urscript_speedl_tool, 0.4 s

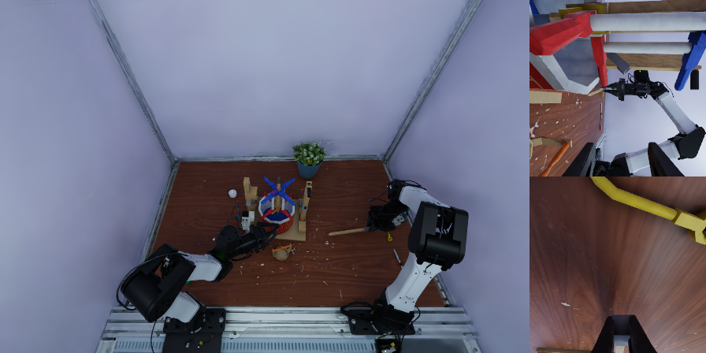R 415 858 422, -24 97 -3, 14 0 -99, 15. L 18 744 361, 88 12 46, 11 -99 6, 50. Camera 895, -2 77 64, 100 3 0

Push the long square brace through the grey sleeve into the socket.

speedl(in_tool([-0.001, 0.001, 0.003, -0.01, 0.00, 0.00]), a=5) # right
rq_move(255) # right
speedl(in_tool([0.000, 0.000, 0.000, 0.00, 0.00, 0.00]), a=5) # left
rq_move(117) # left
